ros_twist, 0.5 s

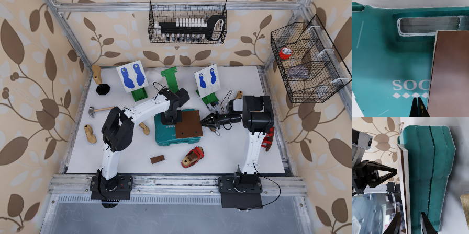R 308 -144 59, -10 98 -20, 1 -20 -98, 25. L 292 20 80, 0 1 -100, 10 -100 -1, 2. Camera -122 -27 947, 47 3 -88, 1 -100 -2

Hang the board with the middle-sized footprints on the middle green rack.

right_twist: {linear: {x: 0.000, y: 0.000, z: 0.000}, angular: {x: 0.00, y: 0.00, z: 0.00}}
right_gripper: {position: 0.025}
left_twist: {linear: {x: 0.000, y: 0.000, z: 0.001}, angular: {x: 0.00, y: 0.00, z: 0.00}}
left_gripper: {position: 0.017}
